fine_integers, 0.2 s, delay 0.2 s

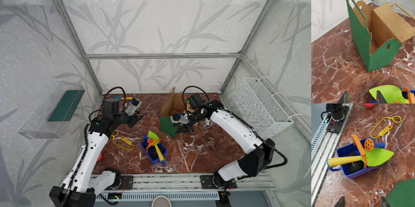R 216 -46 251, -15 73 -66, 98 22 1, 41. L 280 150 301, 55 -67 -50, -77 -63 0, 33. Camera -133 63 882, 65 0 -76, -1 -100 -1
21643,-4600,25055,-14977,-18774,-6903,4137,28013,14977,30142,21701,-10289,12564,3304

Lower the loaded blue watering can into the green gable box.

20910,439,23361,-12118,-19827,-5792,4238,27076,14511,31028,21020,-10616,12665,3394
